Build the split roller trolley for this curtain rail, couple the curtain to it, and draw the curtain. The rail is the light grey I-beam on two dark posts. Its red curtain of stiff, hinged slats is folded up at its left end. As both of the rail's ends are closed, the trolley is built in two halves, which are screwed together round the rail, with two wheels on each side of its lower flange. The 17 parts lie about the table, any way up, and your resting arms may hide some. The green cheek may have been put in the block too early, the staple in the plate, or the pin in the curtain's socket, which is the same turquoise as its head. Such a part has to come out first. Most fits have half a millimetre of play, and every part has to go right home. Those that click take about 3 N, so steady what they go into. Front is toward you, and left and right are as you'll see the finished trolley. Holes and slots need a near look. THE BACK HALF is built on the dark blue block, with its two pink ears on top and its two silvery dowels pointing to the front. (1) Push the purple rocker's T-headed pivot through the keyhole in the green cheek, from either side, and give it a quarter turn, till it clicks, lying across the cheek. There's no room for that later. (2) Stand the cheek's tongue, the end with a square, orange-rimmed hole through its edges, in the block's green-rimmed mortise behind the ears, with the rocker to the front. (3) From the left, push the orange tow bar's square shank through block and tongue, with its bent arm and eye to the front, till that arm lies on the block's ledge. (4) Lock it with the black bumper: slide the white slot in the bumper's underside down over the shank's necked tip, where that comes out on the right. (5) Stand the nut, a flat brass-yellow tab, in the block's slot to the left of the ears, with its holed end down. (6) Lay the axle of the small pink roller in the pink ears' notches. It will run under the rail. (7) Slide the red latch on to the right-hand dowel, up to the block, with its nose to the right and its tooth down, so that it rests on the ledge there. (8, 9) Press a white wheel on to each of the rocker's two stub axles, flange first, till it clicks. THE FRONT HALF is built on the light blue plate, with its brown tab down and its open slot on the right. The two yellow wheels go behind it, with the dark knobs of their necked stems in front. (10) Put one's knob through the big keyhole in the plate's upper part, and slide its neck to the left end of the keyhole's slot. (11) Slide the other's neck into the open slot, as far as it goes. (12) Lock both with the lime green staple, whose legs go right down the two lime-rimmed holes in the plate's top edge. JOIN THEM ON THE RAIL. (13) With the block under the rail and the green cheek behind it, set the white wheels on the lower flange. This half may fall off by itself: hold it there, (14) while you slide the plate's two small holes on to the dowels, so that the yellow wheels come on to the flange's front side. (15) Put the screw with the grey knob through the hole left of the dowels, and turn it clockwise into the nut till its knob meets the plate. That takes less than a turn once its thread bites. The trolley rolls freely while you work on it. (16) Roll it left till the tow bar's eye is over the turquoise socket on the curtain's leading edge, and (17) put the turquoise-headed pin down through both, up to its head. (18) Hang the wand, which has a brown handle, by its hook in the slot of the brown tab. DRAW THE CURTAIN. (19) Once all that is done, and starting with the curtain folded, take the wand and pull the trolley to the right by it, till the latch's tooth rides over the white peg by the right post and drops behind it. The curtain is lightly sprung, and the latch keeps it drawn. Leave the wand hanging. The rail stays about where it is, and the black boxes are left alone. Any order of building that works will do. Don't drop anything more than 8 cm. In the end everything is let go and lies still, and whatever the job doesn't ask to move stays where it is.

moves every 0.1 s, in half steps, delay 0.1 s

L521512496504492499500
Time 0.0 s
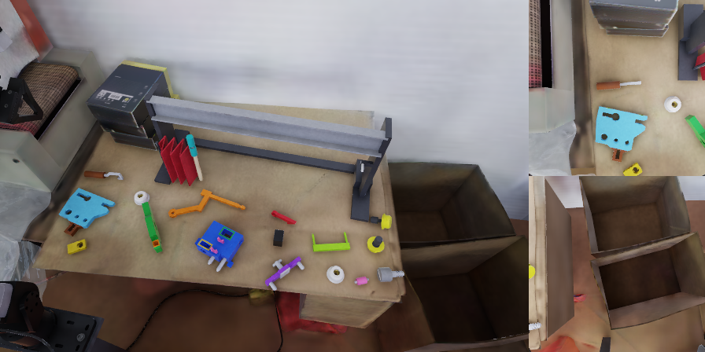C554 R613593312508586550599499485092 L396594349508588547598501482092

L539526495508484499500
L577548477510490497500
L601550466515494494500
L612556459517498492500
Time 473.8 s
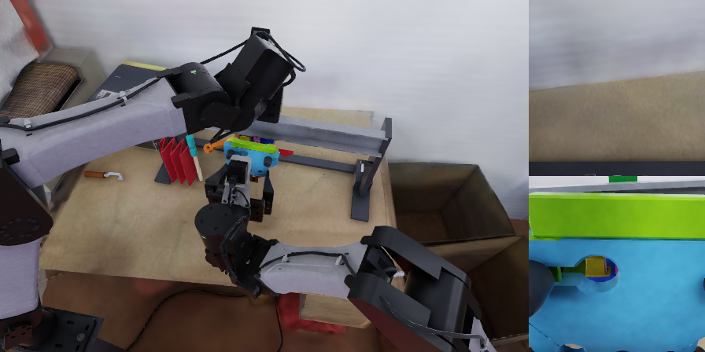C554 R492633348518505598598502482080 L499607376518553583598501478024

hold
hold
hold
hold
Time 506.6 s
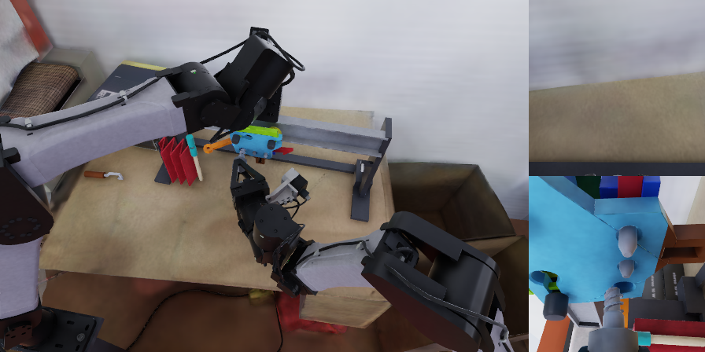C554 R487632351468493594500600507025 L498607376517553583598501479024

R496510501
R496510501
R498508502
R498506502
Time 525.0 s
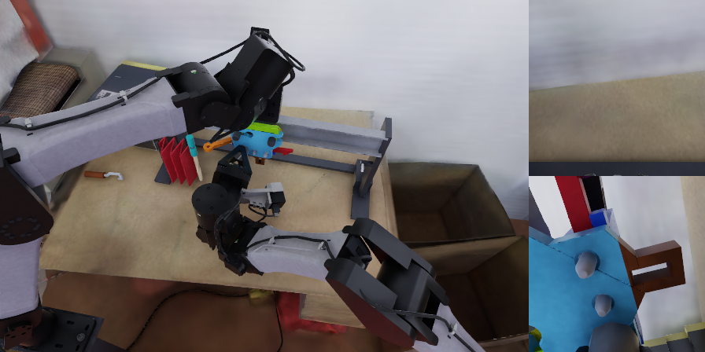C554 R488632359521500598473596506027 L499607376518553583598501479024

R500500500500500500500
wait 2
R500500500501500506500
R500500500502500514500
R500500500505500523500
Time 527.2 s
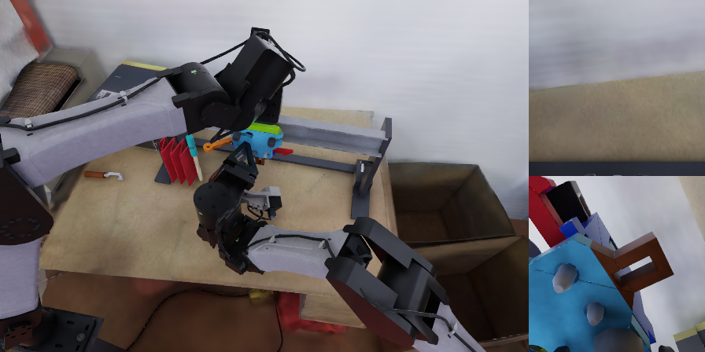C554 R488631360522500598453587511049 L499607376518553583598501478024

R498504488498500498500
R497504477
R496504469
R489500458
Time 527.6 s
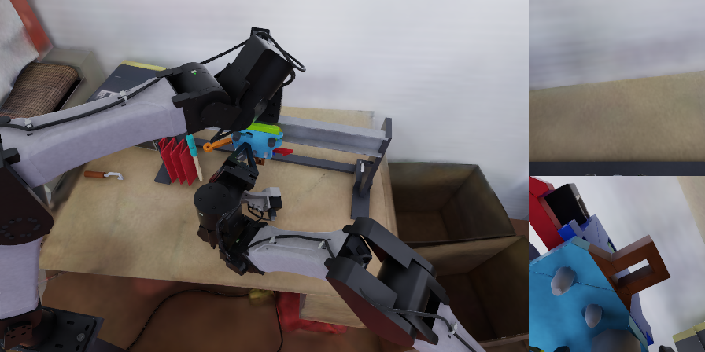C554 R488633359521500598454588510049 L499607376518553583598501478024

R486494450
R493486461
R501482476
R509478489
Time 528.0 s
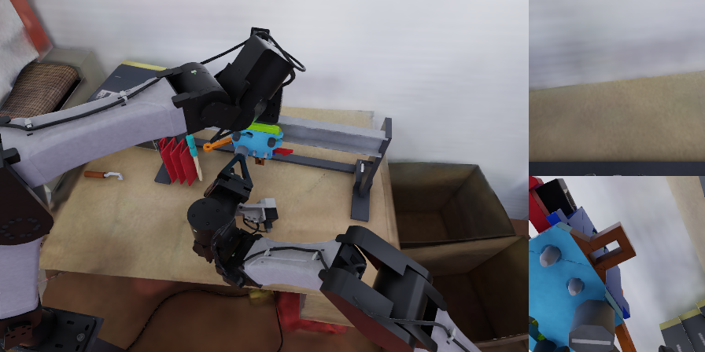C554 R485635354519500598454588509049 L499607376518553583598501479024

R513478494
R511480493
R511480493
R509478493
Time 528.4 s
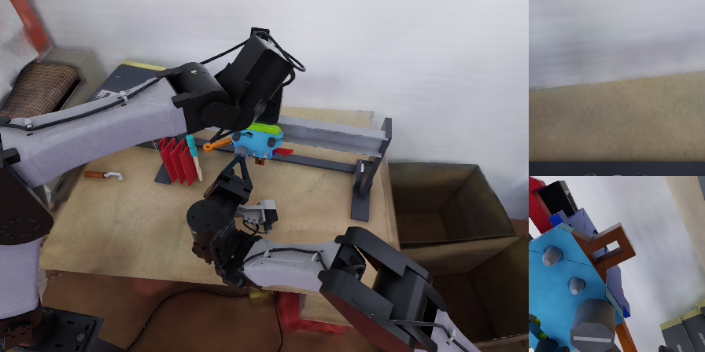C554 R486635353521500598454588509049 L499607376517553583598501479024

R507478495
R502478496
R500484498
R498494498
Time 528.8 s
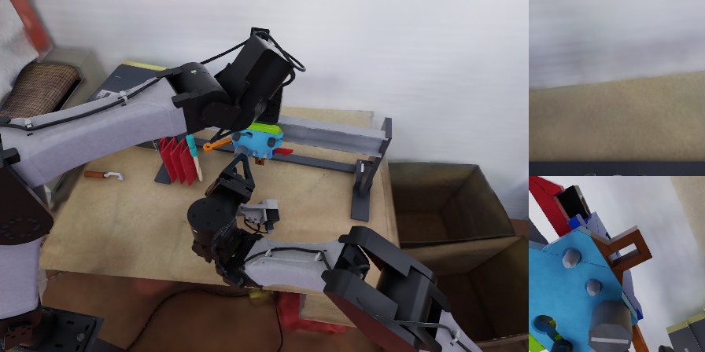C554 R487632353522500597453588511049 L499607376517553583598501479024

R496502498
R496504500
R496504500
R496504500
R498504500
R498504500
R498504500
R498504500
R498504500
R498504500
hold
R500504502
R500504502
hold
R489496489502492496500 L500500500500500500515
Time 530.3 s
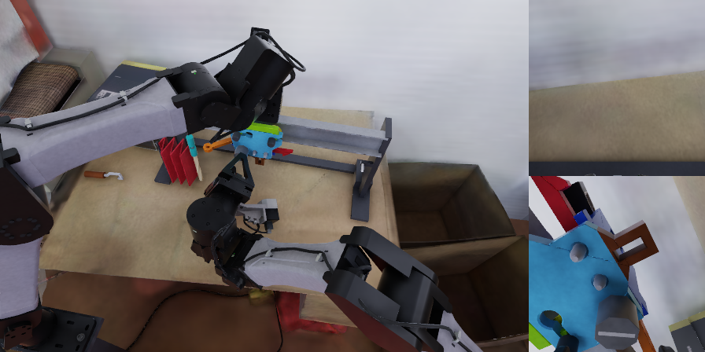C554 R487632352522500598453588511049 L499607376517553583598501479025

R481488477504486497500 L500500500500500500515
R477484457511462479500 L500500500500500500512
R475474444516440466500
R487468444517424458500 L497498492
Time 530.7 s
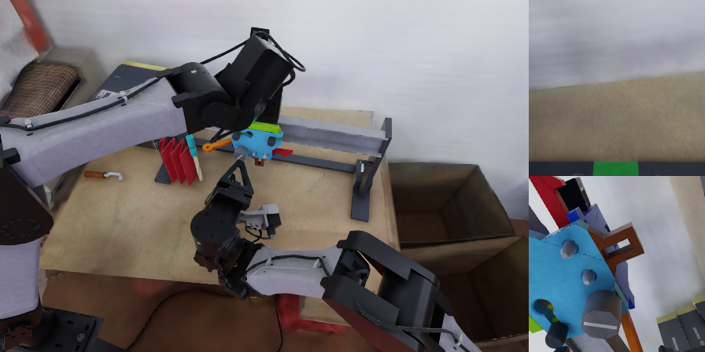C554 R487637345506499600468595503049 L499607376517553583598501479037

R490454450519418460500 L494496483498498502500
R498452451519416462500 L489488472
R504460454519414462500 L487478460
R509470459516424466500 L488468450
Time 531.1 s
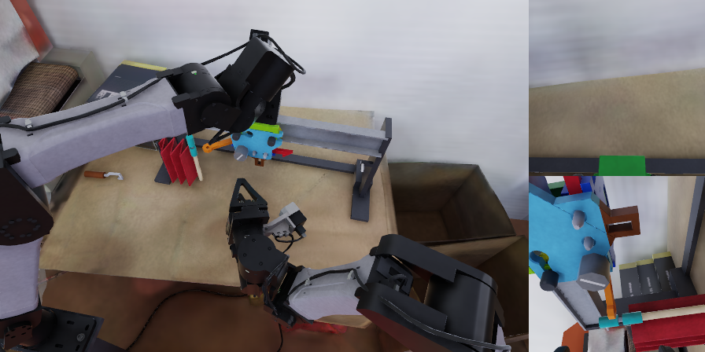C554 R491636337468501595492600496049 L498608373515555582598504479037

R509474459514434471500 L483458443500500498500
R505474458512452485500 L469426444503500494500
R509474461509470495500 L455400444505500493500
R503476474508482501500 L419408442508500487500
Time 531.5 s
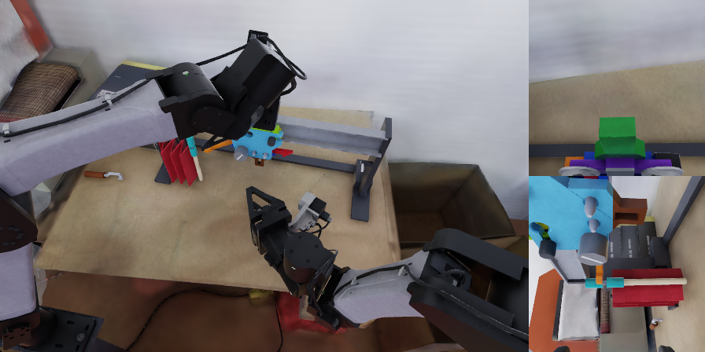C554 R494637332450505586505600497049 L494599366516554583598504478037

R502474486507490505500 L389422440510500483500
R497470496507492507500 L368474443510500483495
R499468496507494509500 L376506457513502479495
R500468498507494509500 L400558480512502481500
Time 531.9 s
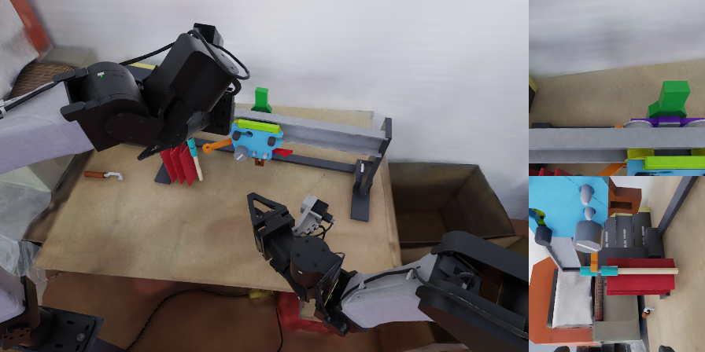C554 R494637331448506585506600497049 L470599355517552584598502479033

R500468498507494509500 L422590498512502483500
R500472500507496509500 L458596511510504485500
R500480502505498507500 L486590514508506485500
R502492502 L506562515506506487500
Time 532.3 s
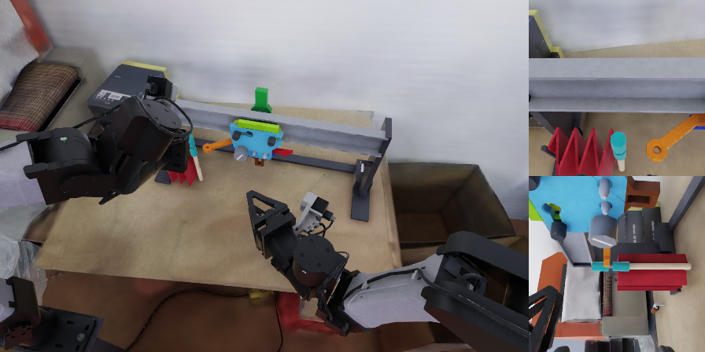C554 R494633330446502584502600500049 L458618354513552585598505482033

L509544511503506488500
L515516510503506488500
L517506506501506490500
R500504500 L520500504501508492500
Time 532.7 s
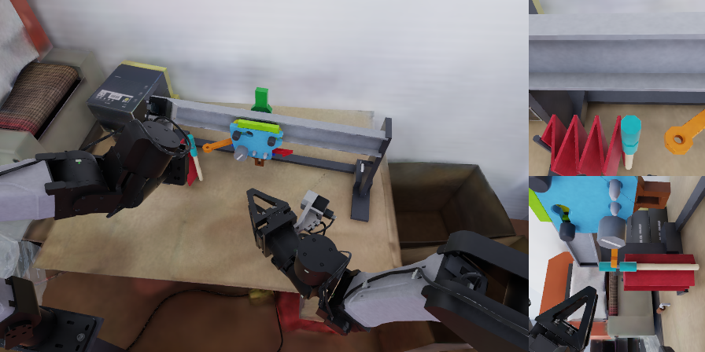C554 R494632331446500584501600501049 L457623355514550585598503482033

R500504500 L518502504499508492500
R500504500 L516504502499508494500
R500504500 L514504502499506494500
L512506501499506496500
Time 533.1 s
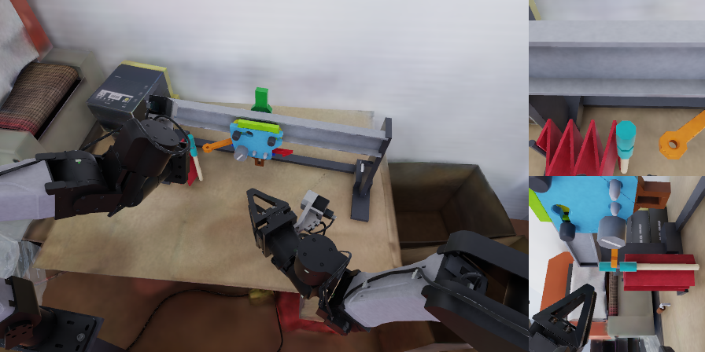C554 R494632331446500584501600501049 L458623356517550585598501480033

L508506501
R500504500 L504504500
L502504500
R500504500
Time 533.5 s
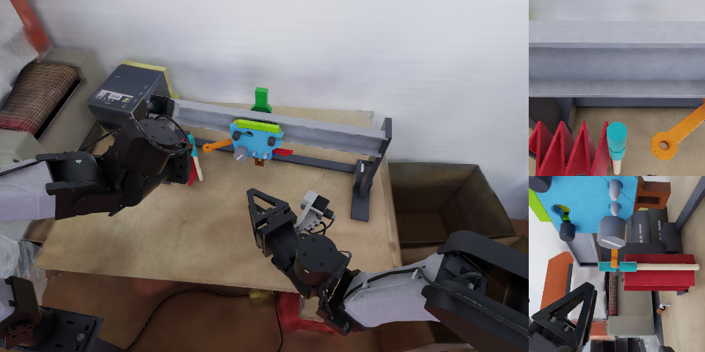C554 R494632331446500584501600501049 L459623356519550585598500479033

hold
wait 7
L507508521502500498500
L517514542504502497500
L516520548
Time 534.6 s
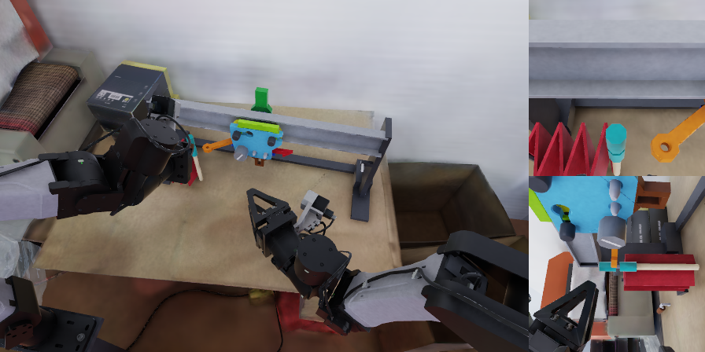C554 R494632331446500584501600501049 L459626360517550585598501480033

L517518544502504498500
L514508530
L513504524500502498500
L512494514
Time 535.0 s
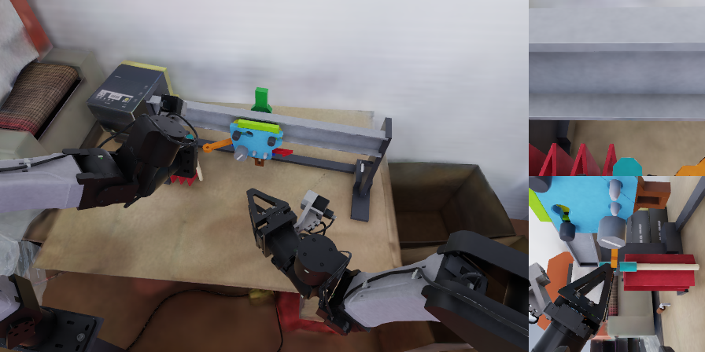C554 R494632331446500584501600501049 L459631364516552584598502480033

L513488508
L513480506505502495500
L513478506505502493500
L513478506505502493500
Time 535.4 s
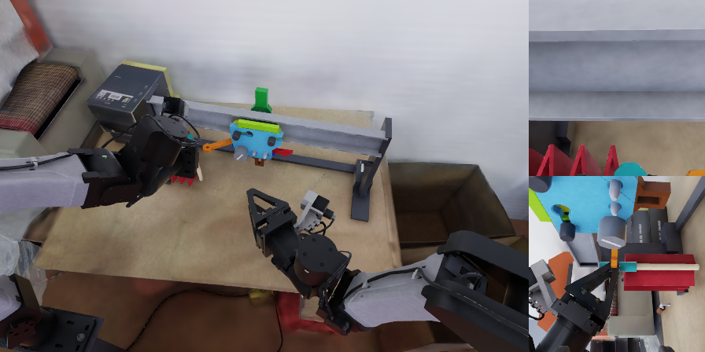C554 R494632331446500584501600501049 L459632365516552584598502480033

L511480505503502494500
L512482503503502494500
L510482503
L508486503
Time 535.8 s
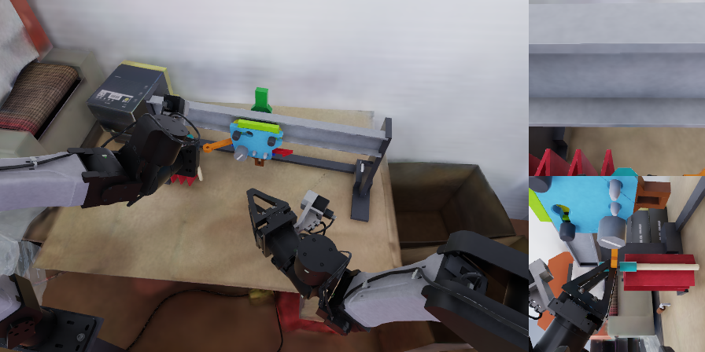C554 R494633331446500584501600501049 L460630365517551584598501480033

L504490502
L502492500
L502496500
hold
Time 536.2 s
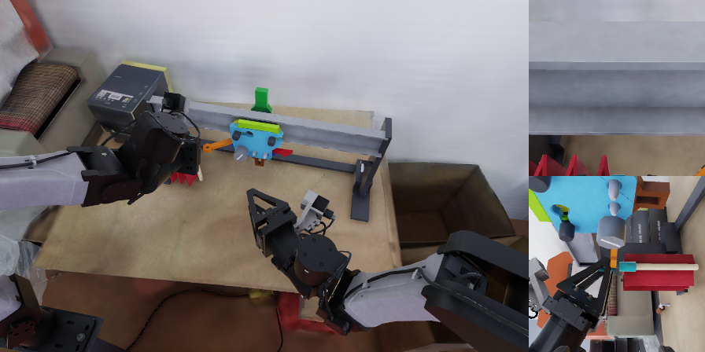C554 R494633331446501584502600500049 L461629365518550585598500479033

hold
hold
L500498500
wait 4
L500498500500500500467
L500498500500500500467
L500498500500500500488
L498500500500500500488
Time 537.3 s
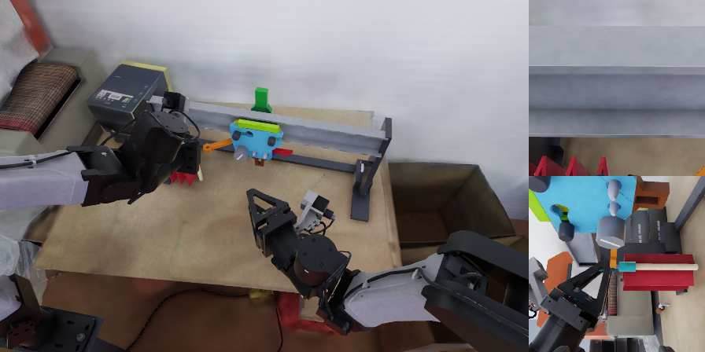C554 R494633331446501584502600500049 L461629365518550585598500479013

L498500500500500500488
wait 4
L498496500
L498494498
L498490500
L498488500
L500486500
L498486500
L496490498
L494496497
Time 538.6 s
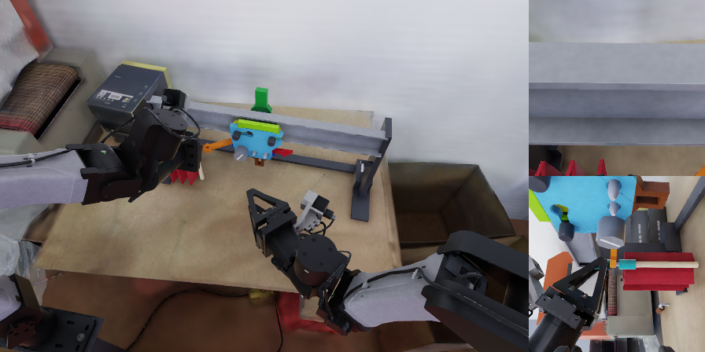C554 R494633331446501584502600500049 L462627366519549585598499479013

L495498495
L495498495
L494498497
L494498497
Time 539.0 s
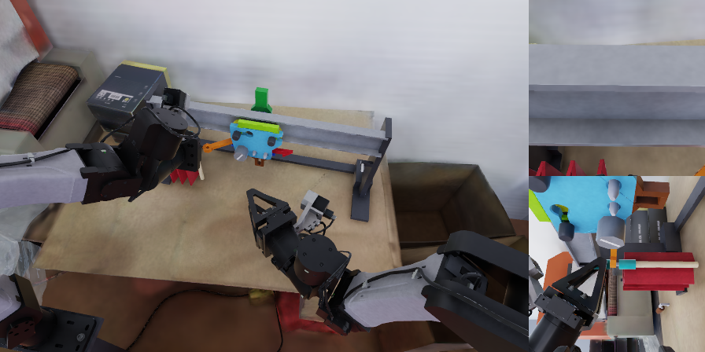C554 R494633331446501584502600500049 L462628366518550585598500479013

L496496498
L498496498
hold
hold
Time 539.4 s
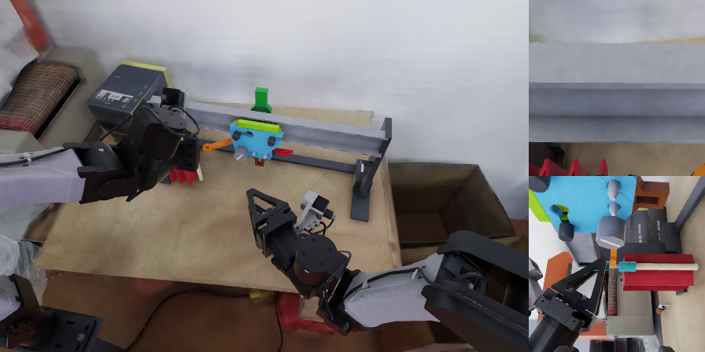C554 R494633331446501584502600500049 L461627365518550585598500479013

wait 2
L498494498500500502490
L496488498498500504490
L496478498
L499472496
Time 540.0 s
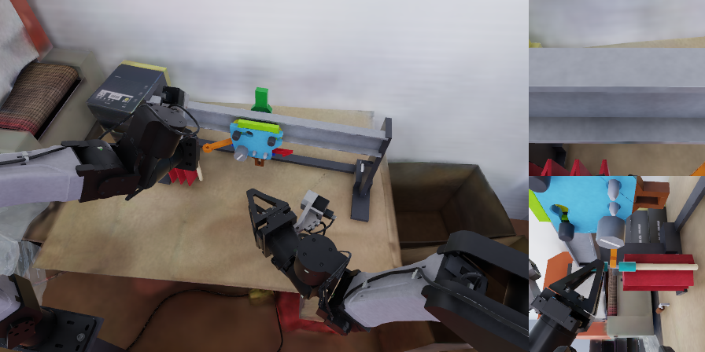C554 R494633331446501584502600500049 L461624365518550585598500479013

L499472496
L500474496
L509478493498498502490
L517482490
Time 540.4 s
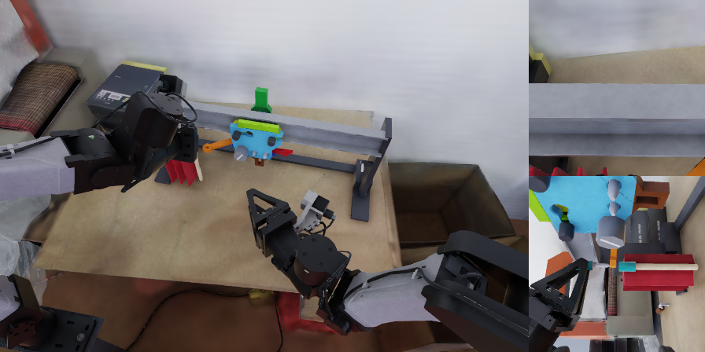C554 R494633331446501584502600500049 L462619366518550585598500479013

L524492489500496500490
L532502486
L534516488
L535522492500494504490
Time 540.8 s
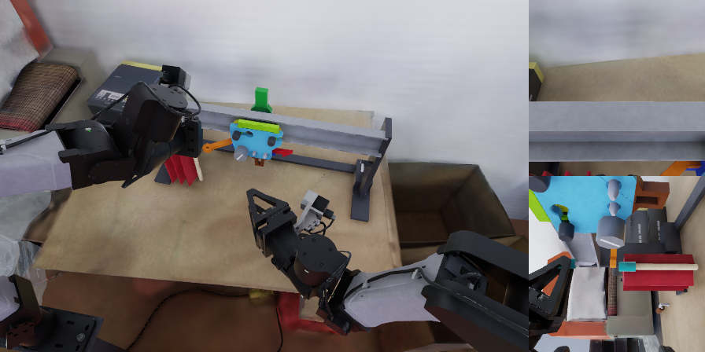C554 R494633331446501584502600500049 L467614363521548585597497477013

L525536495497496506490
L514542498497496508490
L506538501497494506490
L504536502497494506490
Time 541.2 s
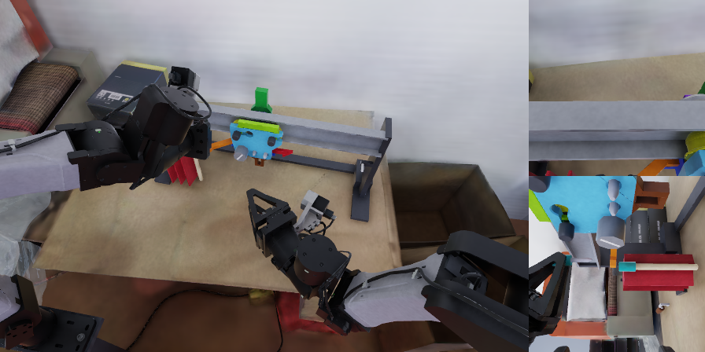C554 R494633331446501584502600500049 L469614363522549585597498477013

L504536502497494506490
L504534502497494506490
L504534500497494506490
L504534500497494506490
L504528500499496506490
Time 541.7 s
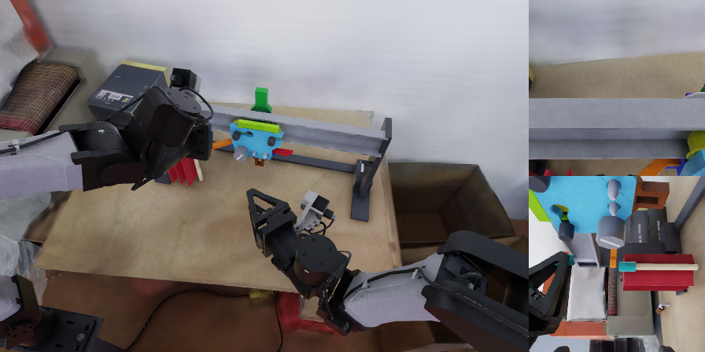C554 R494633331446501584502600500049 L470617363520550584598499478013

L500516500
L498506502
L498504502
L498506500
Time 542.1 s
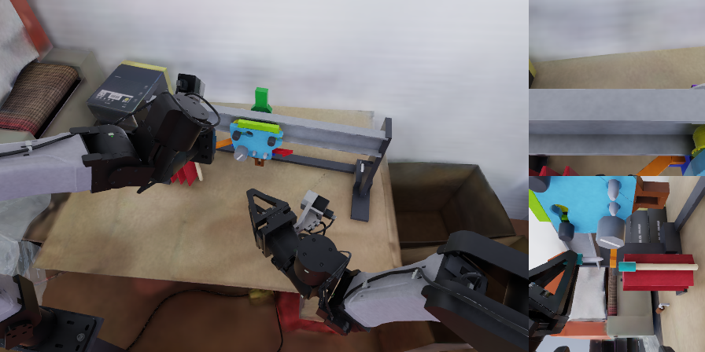C554 R494633331446501584502600500049 L470618363518550585598500479013

L500506500
L500506500
hold
hold
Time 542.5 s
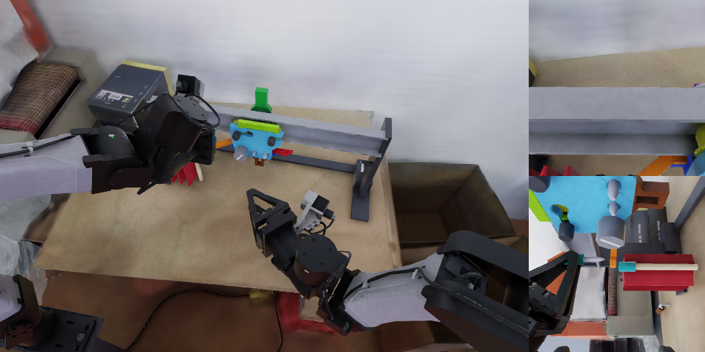C554 R494633331446501584502600500049 L470619363518550585598500479013

hold
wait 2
L502506498498500500490
L502512498496500500490
L504516499
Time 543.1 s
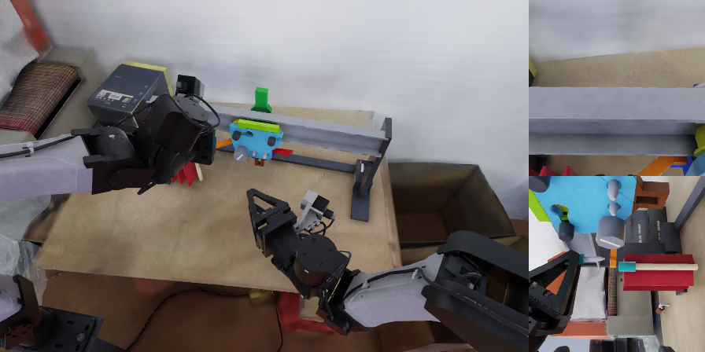C554 R494633331446501584502600500049 L470619363518550585598500479013

L504516499
L502514498
L502512498
L502512498
